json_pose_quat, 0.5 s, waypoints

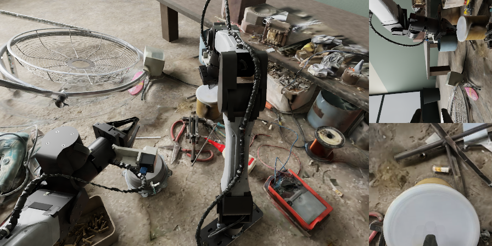R 402 -471 134, 26 -7 -96, -34 -94 -2, 0. L 259 -109 282, 41 -90 -11, -4 11 -99, 20. Camera -117 3 702, 55 -38 -74, -57 -82 0
{"right": {"position": [0.402, -0.471, 0.134], "rotation": [0.012, 0.975, -0.174, 0.138], "gripper": 0.000}, "left": {"position": [0.259, -0.109, 0.282], "rotation": [0.145, -0.154, 0.730, -0.650], "gripper": 0.020}}

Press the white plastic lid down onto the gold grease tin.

{"right": {"position": [0.383, -0.463, 0.093], "rotation": [0.010, 0.980, -0.185, 0.074]}, "left": {"position": [0.235, -0.031, 0.288], "rotation": [0.091, -0.115, 0.755, -0.639], "gripper": 0.021}}
